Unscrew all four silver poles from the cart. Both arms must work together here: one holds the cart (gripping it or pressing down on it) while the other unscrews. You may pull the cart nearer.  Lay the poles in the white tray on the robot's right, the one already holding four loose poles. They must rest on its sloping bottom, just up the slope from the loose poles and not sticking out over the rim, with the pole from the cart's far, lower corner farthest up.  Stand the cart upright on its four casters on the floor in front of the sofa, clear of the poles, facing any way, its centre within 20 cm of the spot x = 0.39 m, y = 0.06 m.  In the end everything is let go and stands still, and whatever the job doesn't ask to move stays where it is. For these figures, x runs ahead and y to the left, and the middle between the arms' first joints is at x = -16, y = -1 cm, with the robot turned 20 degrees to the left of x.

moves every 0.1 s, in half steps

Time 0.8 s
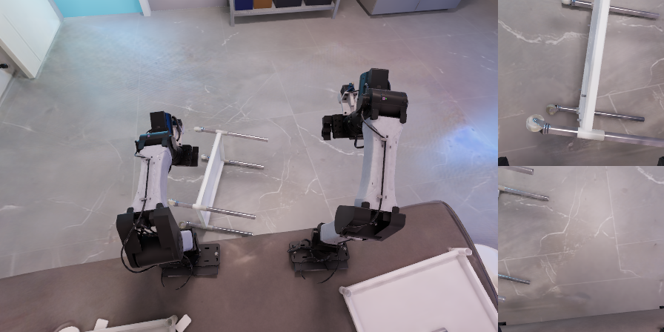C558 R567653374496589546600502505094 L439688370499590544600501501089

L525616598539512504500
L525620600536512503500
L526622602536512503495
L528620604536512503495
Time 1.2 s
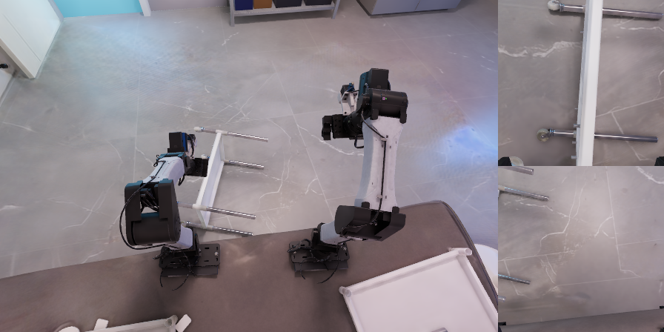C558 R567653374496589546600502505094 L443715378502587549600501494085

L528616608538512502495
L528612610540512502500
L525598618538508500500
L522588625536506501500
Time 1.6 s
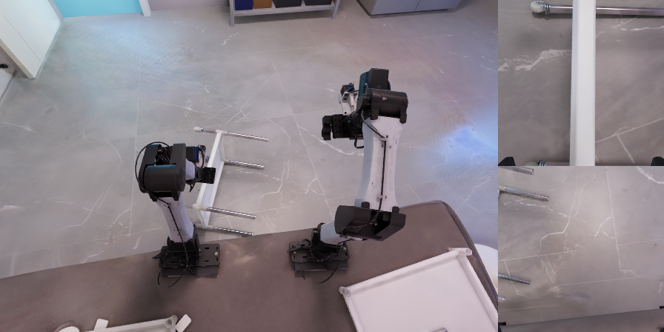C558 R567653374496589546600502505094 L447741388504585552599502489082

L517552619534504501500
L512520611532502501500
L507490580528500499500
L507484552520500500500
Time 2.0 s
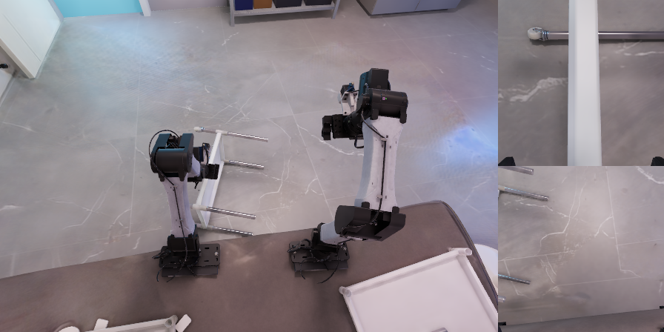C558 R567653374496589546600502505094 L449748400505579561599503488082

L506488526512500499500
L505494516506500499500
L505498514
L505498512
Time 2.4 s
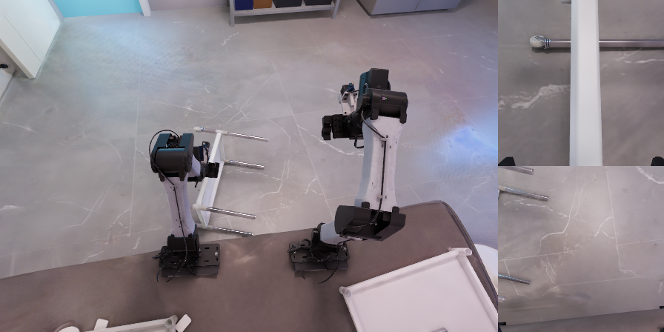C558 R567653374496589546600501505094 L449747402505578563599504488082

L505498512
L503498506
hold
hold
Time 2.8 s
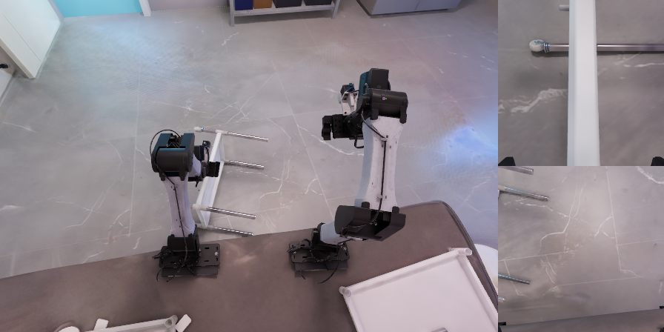C558 R567653374496589546600501505094 L449747403505577564599504488082

hold
hold
L503520516
L505538532
L508554545
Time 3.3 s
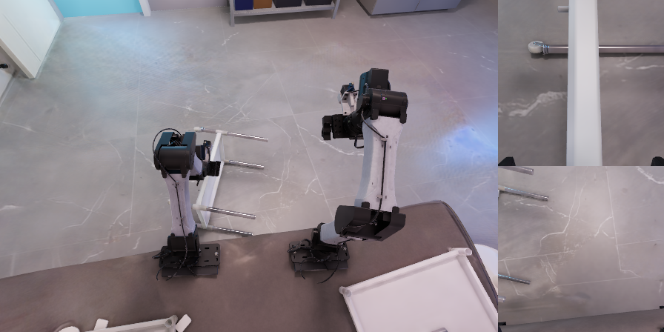C558 R567653374496589546600501505094 L450751406505577564599504488082

L508556547
L506536538
L502520526
L501506510502500500460
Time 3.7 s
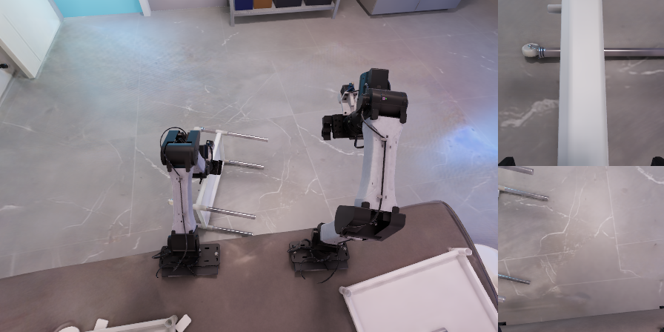C558 R567653374496589546600501505094 L451757412505577564599504488073

L500502504502500500460
L500502498500500500460
L500502498500500500460
L500502496500500500466
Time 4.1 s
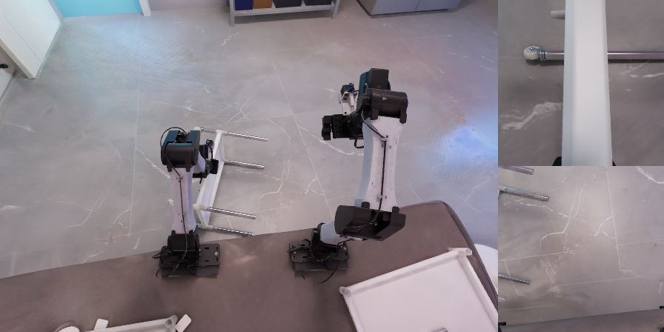C558 R567653374496589546600501505094 L450757413505576564599504488024

L500502496500500500478
L502502496500500500478
L502502496500500500478
L502486496
L502470496
L502434496
L504398498
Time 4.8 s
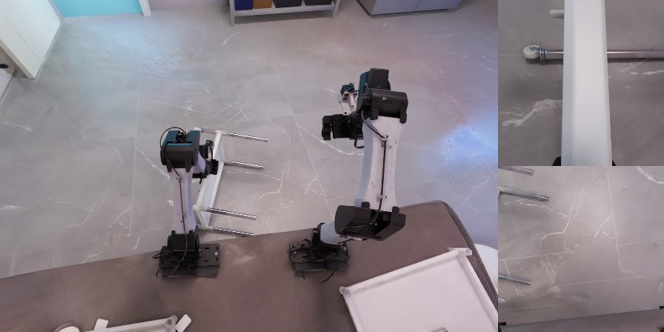C558 R567653374496589546600501505094 L450756411504578562599504488024

L530374515499502488490
L554356543506502475490
R488516505496492504500 L585368570510500461490
R475532510495486507500 L609380588513500449490
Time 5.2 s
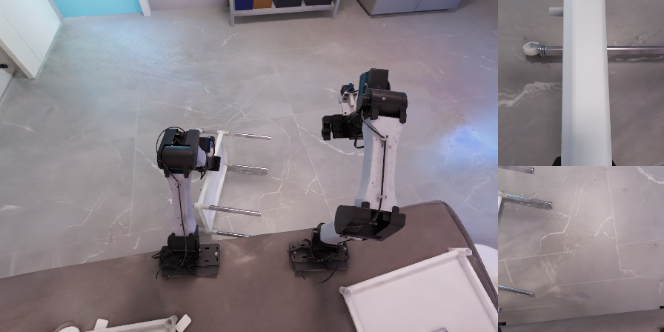C558 R567654374496589546600502506094 L456749409508584554599497489024

R444570519487470515500 L590412580518500454490
R416596528482454522500 L564440564519502464490
R390614530479442528494 L532456545516500476490
R378620532477436530494 L517464537515500485490
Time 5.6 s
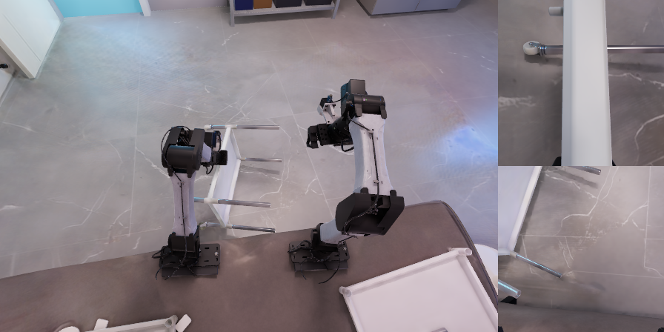C558 R555671376479593530596513524091 L465747413519582554598485489024

R370620524477434530494 L514454539517500486490
R367618519477434530500 L512440545521502488490
R366616507475434529500 L512436547521502488490
R367616496473434529500 L512436547521502488490
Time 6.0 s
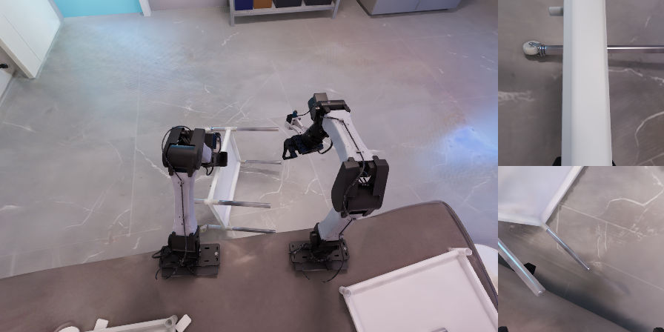C558 R535693379462593504581531550087 L465748412519582553598484490024

R368614484470436527495 L512454547521502488490
R369614474468438525495 L512474545521502488490
R370614460466438523495 L508496537517502492490
R373612454464440521500 L505522528514500495490
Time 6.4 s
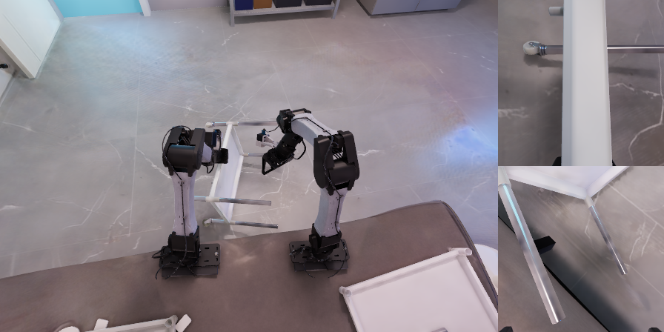C558 R514715374459587473559548565080 L467746417522578559597481488024

R375604449464440519500 L500538516506500497490
R377598447465442517500 L499542506
R390590436469450515495 L499530506
R406586420469458511495 L499518514506500497490
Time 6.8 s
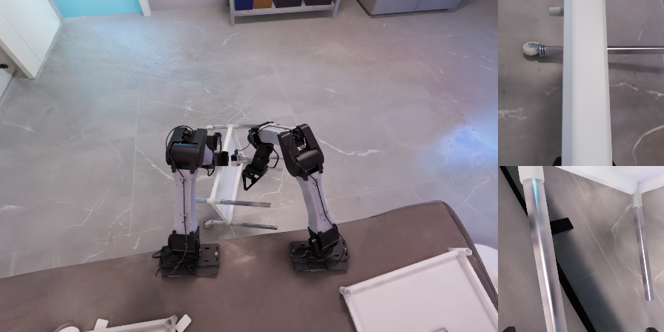C558 R496735366467579449536561571076 L467752417522578559597481488024

R437562426475474508500 L499518512
R456544442483488508500 L499516508
R477516466489496507500 L498518502
R490502477490500505500 L498516502
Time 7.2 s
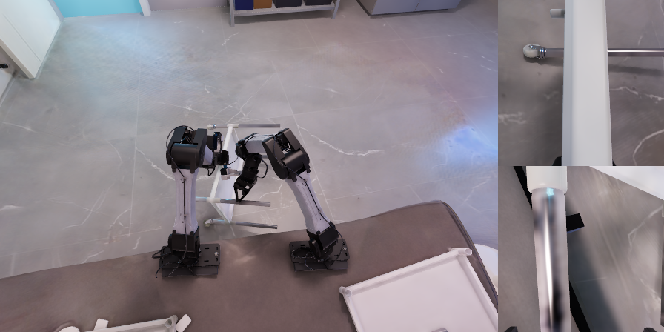C558 R488743359471577443527564572075 L467752418522577560597481488024

R498498480488502503500 L498518502
R502496478486502501500 L498518502
R504494476486502499500 L498516498
R504494476486502499500 L497516494
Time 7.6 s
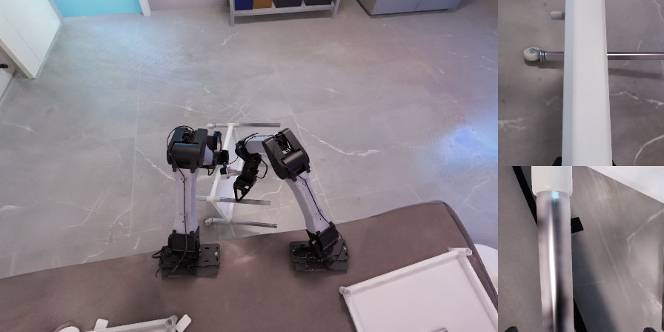C558 R488743359469576443526564572075 L467752420523575562597480488024

R506494477486502499500 L497516490
R506496481488502497500 L499516490
R505496486492500497500 L499516488
R503500492 L499516486494502501490
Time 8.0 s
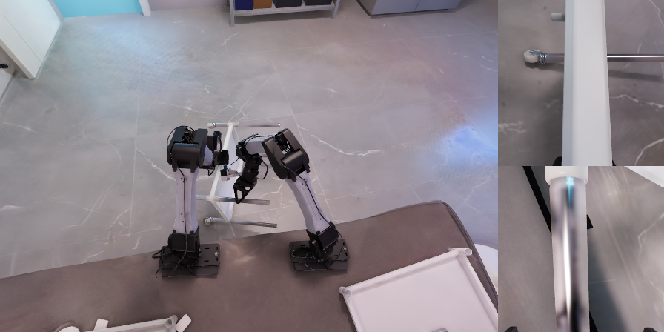C558 R488742356469573439527568568075 L467752421523574563597480488024

R504500498 L499516486494502501490
L499516486492502501490
L499516484492502501490
L501516486492502501490
L501516486492502501490
R495508492502498504500 L501516486492502501490
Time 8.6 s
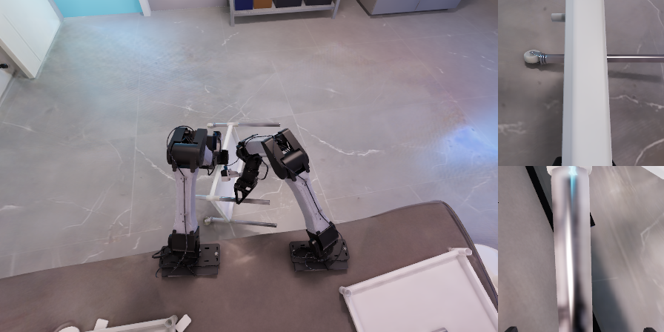C558 R488742356470573438527569567075 L467752421523574563597480487024

R490514483503496508500 L500516484492500501490
R491514485503496506500 L500516484492500501490
R487508495505496508500 L500516484492500501490
R484502503507498507460 L499516484492500501490
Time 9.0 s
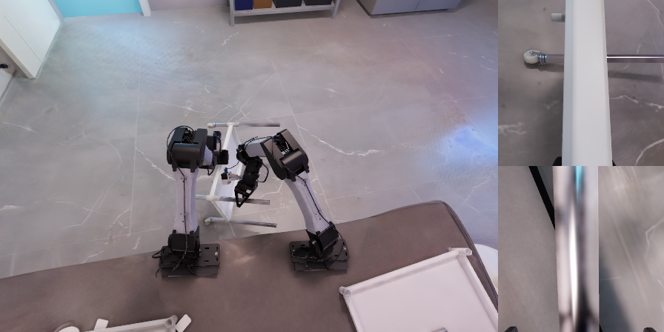C558 R489744353470572437526569567066 L467752421523574563597480487024

R488502505507498505460 L500514484492500501490
R490502505504500504460 L499514484494500501490
R490500503504498504464 L499514484494500501490
R492500503504500504474 L500514484494500501490
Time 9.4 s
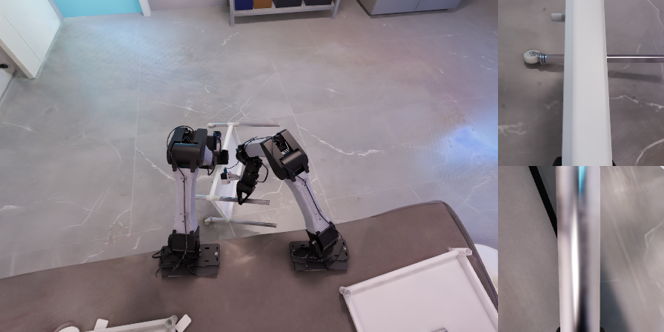C558 R488744353469572438525569567018 L467752421523574563597480487024

R494500505504500504482 L499514484494500501490
R494500505504500504482 L499514486494500501490
R494500505504500502482 L499514486494500501490
R497500506512498499490 L499512486494500501490
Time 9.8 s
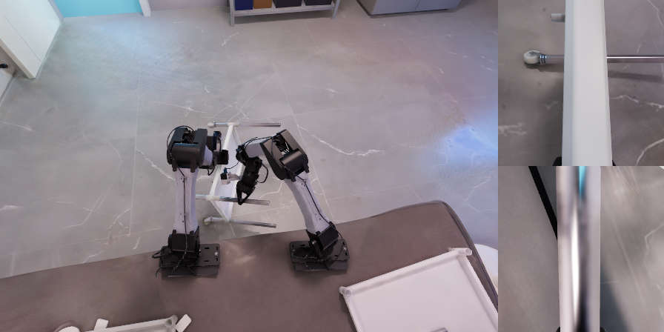C558 R488744353469572438525569568018 L467752421523574563597481487024

R497500506522496498490 L499512486494500501490
R499502508546492494490 L499512486494500501490
R499502512567486490490 L499512486494498501490
R500502518587482484490 L499512486492498501490
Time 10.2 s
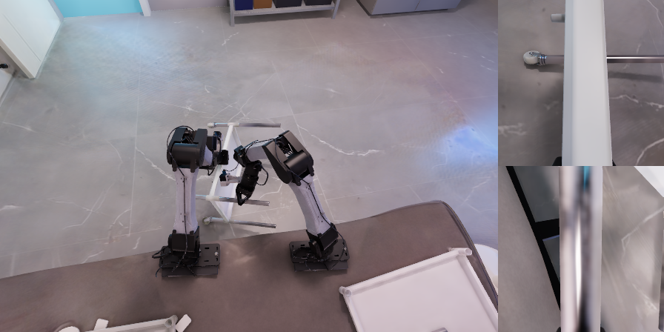C558 R488745354472584454524553582018 L467752421524574563597481486024

R500500520599480483490 L499512488492498501490
R502498522603480482490 L499512488492498501490
R500496522605480482490 L499512488492498501490
R500494522603480482490 L499512488492498501490
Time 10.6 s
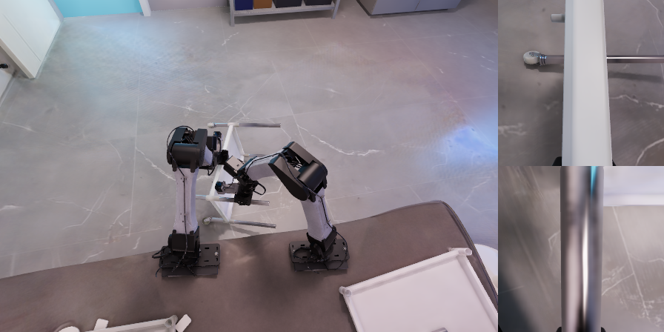C558 R489745357483599502517501599018 L467752421524574563597481486024

R500490522603480482490 L499510490494498501490
R502488520603480482490 L499510490494498501490
R504486518605480482490 L499510490494498501490
R505482516599480483490 L499510490494498501490
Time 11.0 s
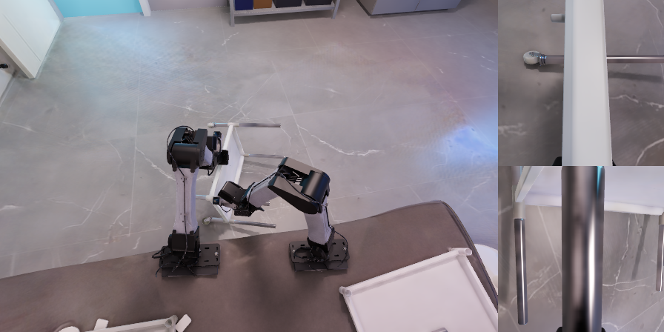C558 R490744360489585551506449586018 L467752421524574563597481486024

R505480516591480483490 L499510490494498501490
R499484514571482485490 L499510490494498501490
R495486513555486489490 L499510490494498501490
R495486511535490491523 L499510490494498501490
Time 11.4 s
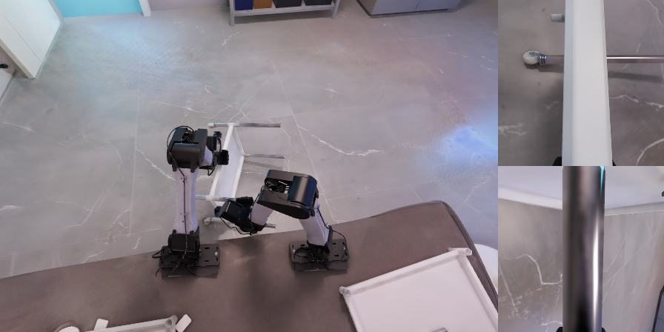C558 R491742361488564576495423564019 L467752421524574563597481486024

R495490509520494494523 L497510490494498501490
R495490507512496497519 L497510490494498501490
R499490512510502499500 L497510490494498501490
R503490514510506501500 L497510490
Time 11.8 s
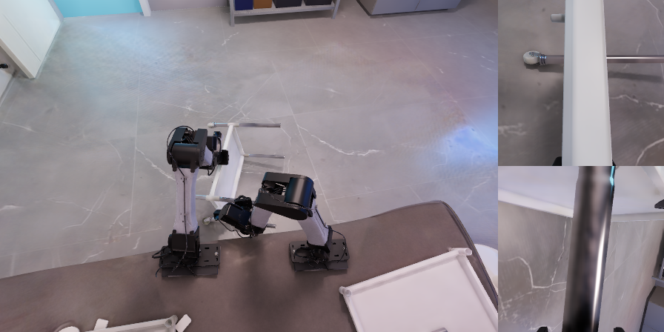C558 R489742360486562577490421561040 L467752421524574563597481486024

R505492512508506499500 L497508490
R505492512508506501500 L497508490
R503494510506504501500 L497508492
R503496508 L497508492
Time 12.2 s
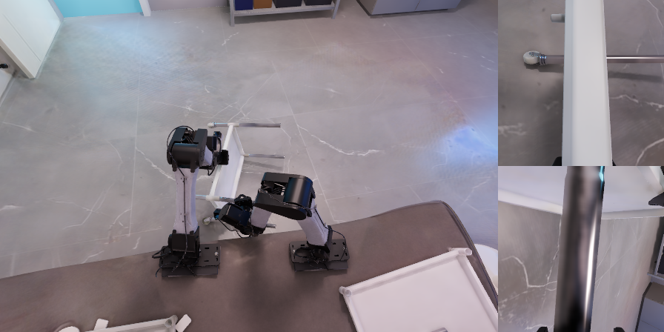C558 R489741361487559579491419559040 L467752421524574563597481486024

R502498504 L497508492
L499508492
L497508492
L497508492
L497508492
L497508492
L497508492
L497508492
L497508492
L497508492
R500506500500502502500 L497508492
R502510502501506506500 L497508492
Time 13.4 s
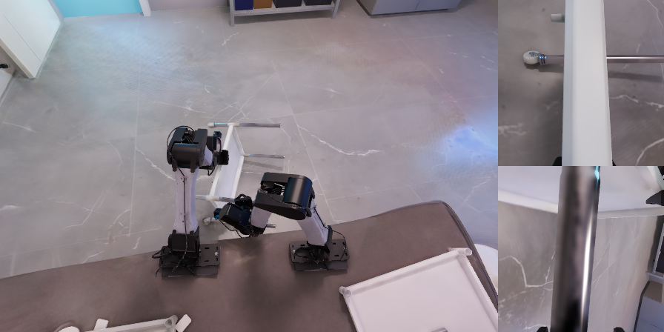C558 R490741362487559580492419558040 L467752421524574563597481486024

R502510502501504506500 L497508492
R500504502501504506500 L497508492
R498498502503504506475 L497508492
R496498502503504506475 L497508492
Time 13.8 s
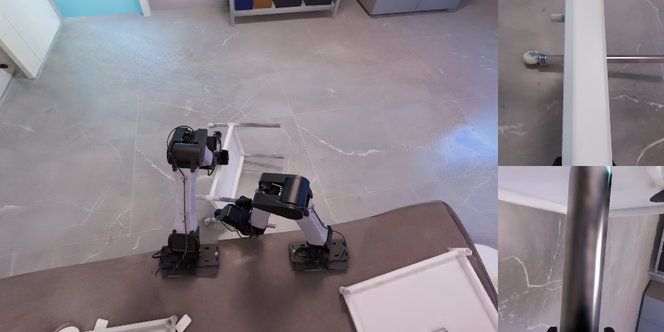C558 R490742362487558580493419558024 L467752421524574563597481486024

R496498502502504504487 L497508492
L497508492
L497508492
L497508492
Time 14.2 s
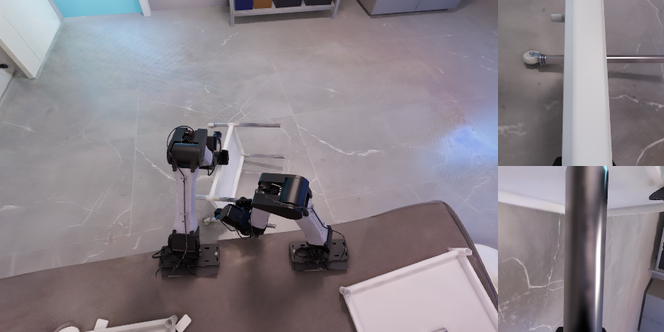C558 R490742362488558580495419558019 L467752421524574563597481486024

R514494499502506498507 L497508492
R530492497501510494500 L497508492
R552490493501510492500 L497508492
R571486489501508492500 L497508492
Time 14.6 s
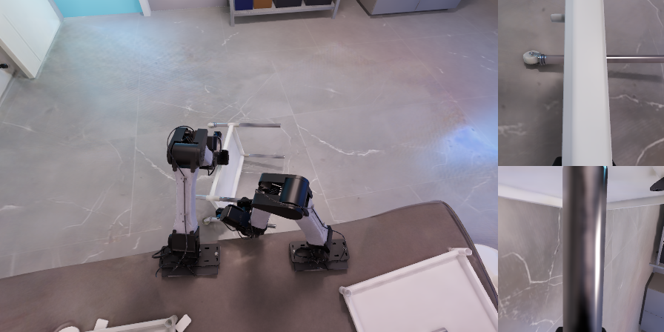C558 R494742361491558581496418558019 L467752421524574563597481486024

R577482487499504494500 L497508492
R565482488 L497508492
R535488493500500498490 L497508492
R510488499 L497508492
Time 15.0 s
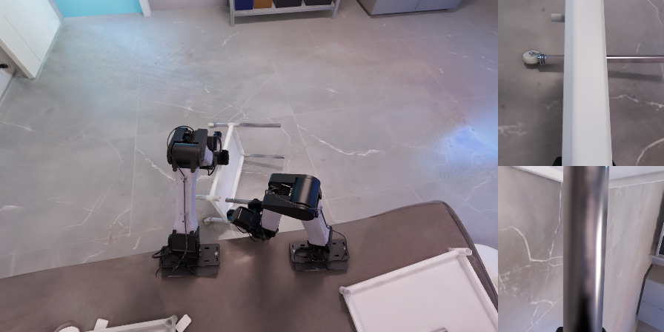C558 R504741359495558581494419558019 L467752421524574563597481486024

R496488500 L497508492
R496488500 L497508492
R496488500 L497508492
R496488500 L497508492
R496490500 L497508492
R498494500 L497508492
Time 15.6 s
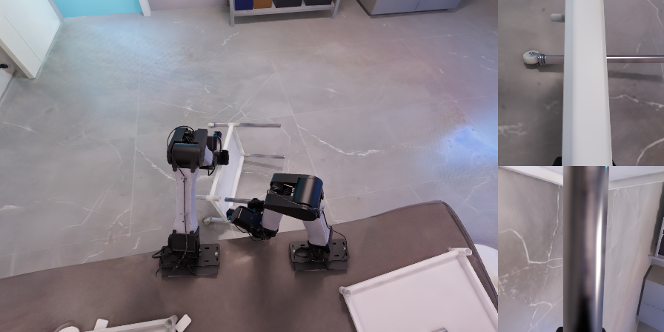C558 R503740359494558581495418558019 L467752421524574563597481486024

L497508492
L497508492
L497508492
L497508492
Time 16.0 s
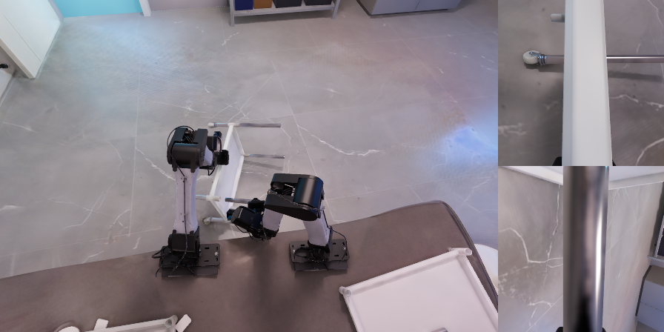C558 R504740359494558581495418558019 L467752421524574563597481486024

L497508492
L497508492
L497508492
L497508492
L497508492
L497508492
R513494513494504503490 L500492496498500500490
R529488527488512505490 L500476500500500500490
R565476552477524508490 L500476500
R593472568467532511490 L500478500
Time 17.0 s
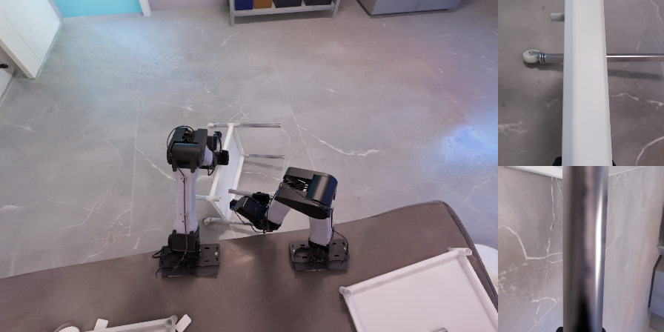C558 R510735367499561580507421560019 L467752420523574563597481486024

R623470567457538514490 L500478502
R636476558449538517490 L501476506
R638480539446536521490 L501478506
R633478530446534527490 L501478506
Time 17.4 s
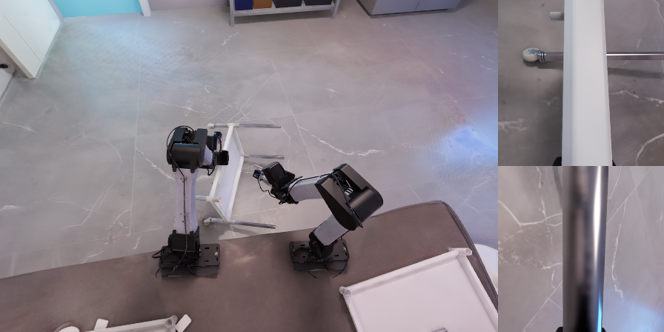C558 R536727381513573567537434566019 L467752419523575562597481486024

R632476512449532535490 L501486508
R630474498452530541490 L501494510506500497490
R628472476456530548490 L501486512508498497490
R623468462465530552490 L501478512508498497490
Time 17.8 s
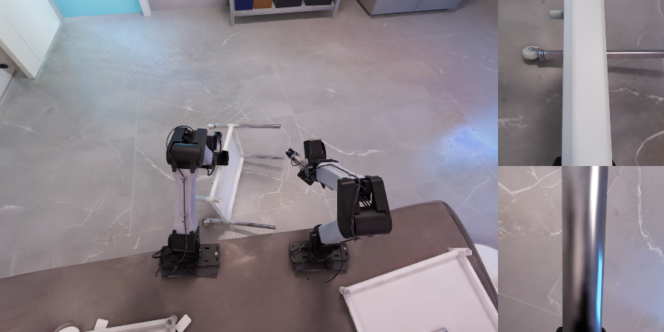C558 R565720384515586549566454560019 L467752419523576561597481486024

R617468445473532555490 L501468512508500497490
R611466437479534556490 L501456514508500497490
R606466428487536553490 L502442518508498497490
R603464424493538551490 L504426526512500497490
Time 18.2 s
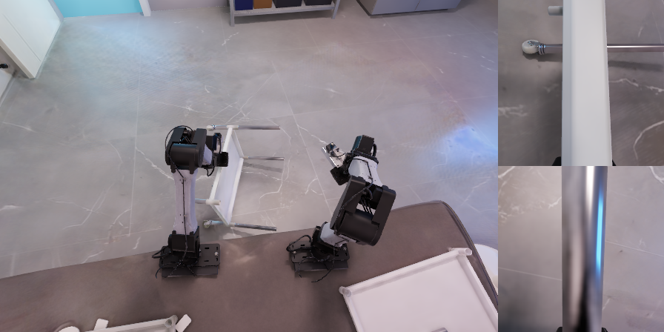C558 R592714374509591540589474538018 L467752415522580556597481487024

R596472415496540547490 L505412536516500497490
R594476409500542544490 L506398548524502496490
R587484401502546540490 L506386566528506493490
R585486398506548538490 L506372584535512491490
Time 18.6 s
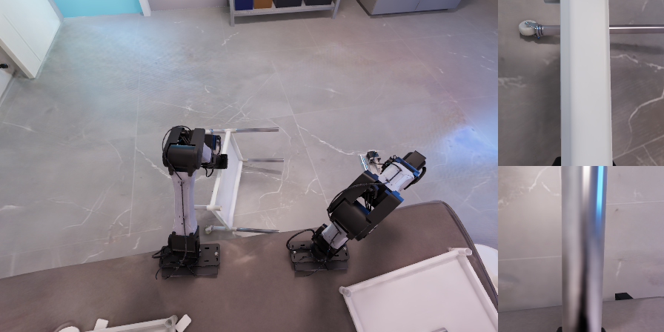C558 R614710356509592537599488506018 L466751408522586546598480491024

R580488390509550531490 L506370606541520488490
R578488386510554525490 L506366624547528486490
R565492377510556519490 L511366638551534483490
R554494372509556515490 L518370645557540483490
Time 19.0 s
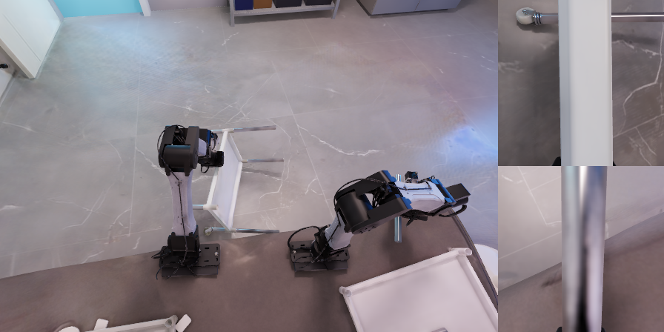C558 R631709333516592535595495471018 L463749408527589536596475490024

R537496364511558513490 L522378649559544482490
R527498359511558511490 L524382648561546482490
R510498354513560507490 L522384647561546482490
R498498356513560507490 L519384643560546480490
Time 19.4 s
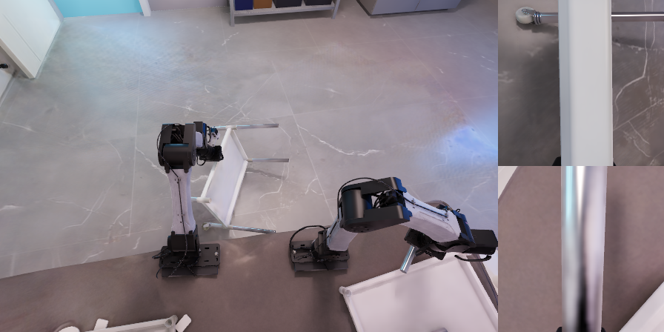C558 R636709304527592527577496437018 L463748414537588530593468480024

R483498357513560505490 L519388639560546480490
R469498358512560503490 L517390637560546480490
R453498362512560503490 L518402629562542480490
R441500365512560501490 L520412623563538482490
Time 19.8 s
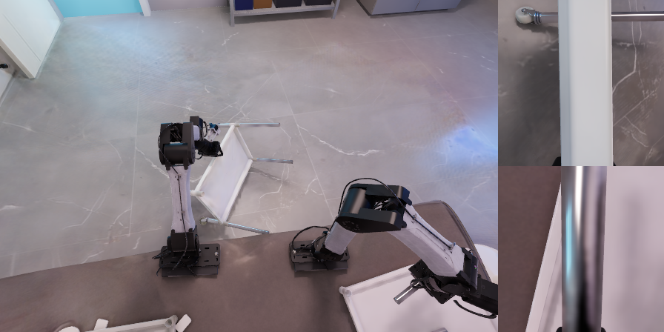C558 R631709275535592515548496412018 L462748419545586525588463469024

R452514376514548501490 L521418613561530484490
R471530382514536501490 L520422609561526486490
R500538414514516499490 L520422603559520486490
R522534438510502495490 L520422603559518486490
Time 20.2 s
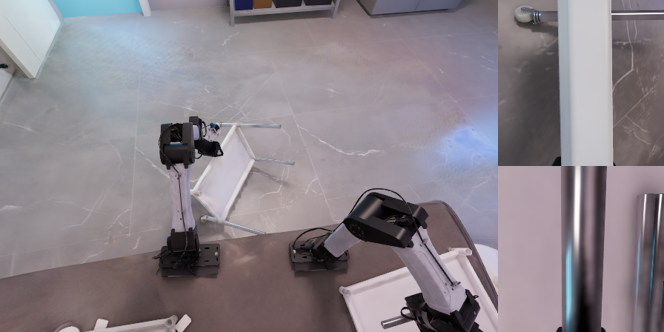C558 R624715254535593509526500403018 L463749420548585524585462465024

R528512473507494491490 L520420603557516487490
R526498494507494491490 L518420603557516489490
R520494504507494491490 L518418603557516489490
R517496508509494493490 L518418603557516489490
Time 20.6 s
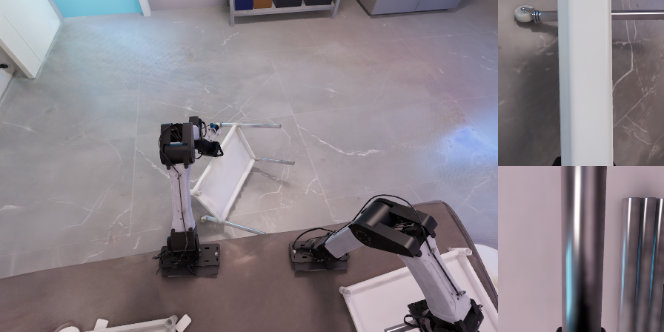C558 R626716251536593508527498404018 L463749420548585524585462464024

R513496511510496495490 L518420601557516489490
R513498511512496495490 L518418601557516489490
R509498511510496497490 L517420599557514489490
R505500510508498499490 L517422597555514489490
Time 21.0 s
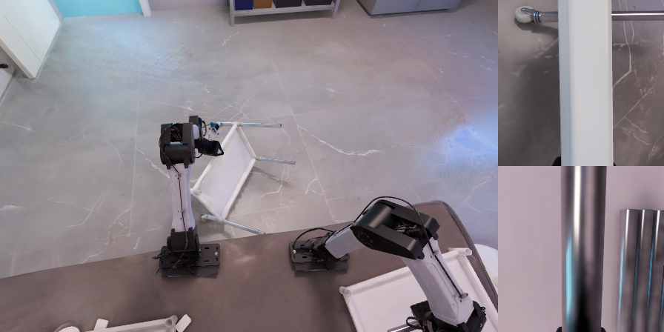C558 R628715251538592511529499404018 L463748422550583524584461462024

R499502508 L515426593553512489490
R497500506 L510434583549510491490
R498500502 L507450570542506494490
L501464554534502497490
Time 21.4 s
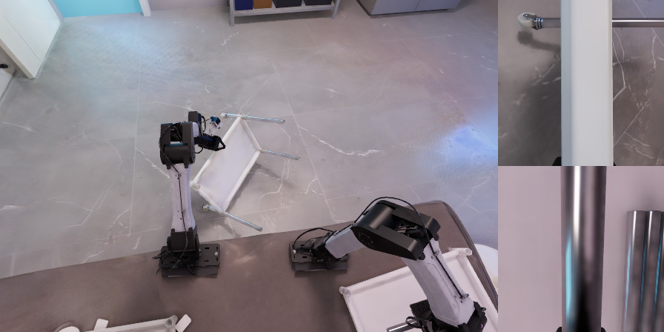C558 R627715252538592513529501404018 L465743428555578531580461454024

L496470547528500501490
L494474541524498502490
L493478535520498502490
L493482529516498502490
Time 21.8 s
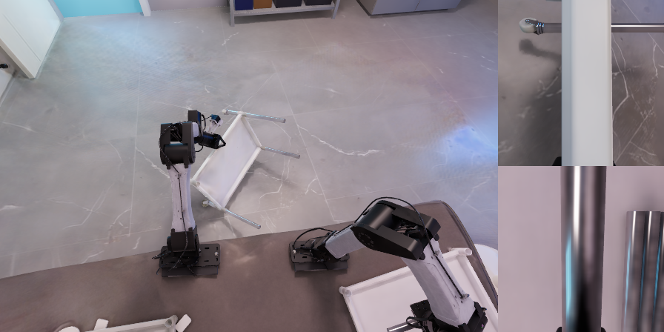C558 R628715252538592513529501404018 L466742431556575535579464451024

L494484521512498503490
L495488514508498503490
L497490508506498503490
L496494504
